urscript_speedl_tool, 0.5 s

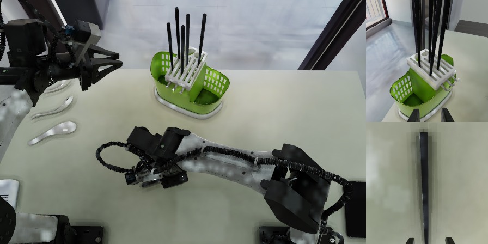R -31 778 197, -5 100 7, -31 -8 95, 28. L -153 546 401, 89 28 36, 38 -2 -93, 20. Camera 840, 1 91 41, 100 -1 0

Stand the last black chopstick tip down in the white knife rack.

speedl(in_tool([0.000, 0.000, 0.000, 0.00, 0.00, 0.00]), a=5) # right
rq_move(180) # right
speedl(in_tool([0.002, 0.001, 0.000, 0.00, 0.00, 0.00]), a=5) # left
rq_move(199) # left
